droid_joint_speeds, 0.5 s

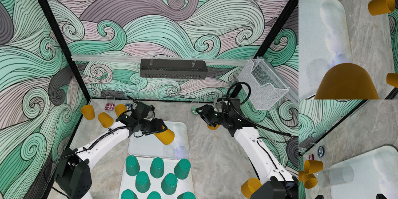R joints 2 91 81 -32 -25 42, 440 -220 250, 67 44 -60, -18 -68 -71, 54. L joints -32 101 86 -35 25 -38, 358 -7 204, 27 -68 -68, -18 -73 66, 71. Camera -46 39 852, 69 3 -72, 5 -100 1

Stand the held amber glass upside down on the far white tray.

[-0.10, 0.56, 0.82, -0.66, 0.40, -0.59, 0.61, -0.27, 0.35, 0.47, -0.49, -0.59, 0.20, 0.67]
